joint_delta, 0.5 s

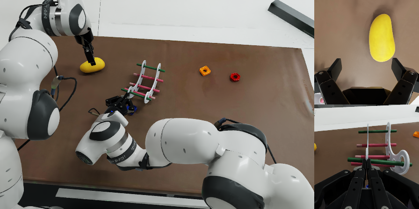R joints 51 42 17 -90 -90 102 128, 512 147 95, 91 -26 -31, -27 -96 1, 4. L joints -24 33 20 -80 -14 108 -109, 691 329 114, -6 -5 -100, 94 34 -7, 88. Camera 14 -5 929, 48 2 -87, 6 -100 1

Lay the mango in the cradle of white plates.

R500500500500500500500496 L500524514509509539465499
